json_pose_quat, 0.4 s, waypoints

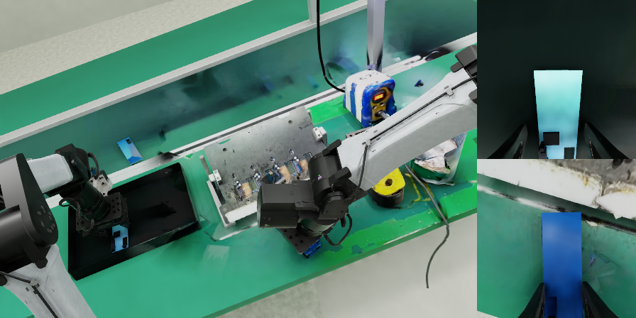R 188 35 38, 41 14 -90, 34 -94 1, 39. L 390 418 16, 11 -1 -99, -7 -100 0, 60. Camera -216 128 710, 70 -4 -72, -28 -93 -23
{"right": {"position": [0.188, 0.035, 0.038], "rotation": [0.032, -0.960, -0.170, -0.221], "gripper": 0.039}, "left": {"position": [0.390, 0.418, 0.016], "rotation": [0.003, 0.998, -0.035, 0.057], "gripper": 0.060}}

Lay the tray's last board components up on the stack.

{"right": {"rotation": [0.032, -0.960, -0.170, -0.219], "gripper": 0.028}, "left": {"position": [0.391, 0.418, 0.014], "rotation": [0.004, 0.997, -0.036, 0.064]}}
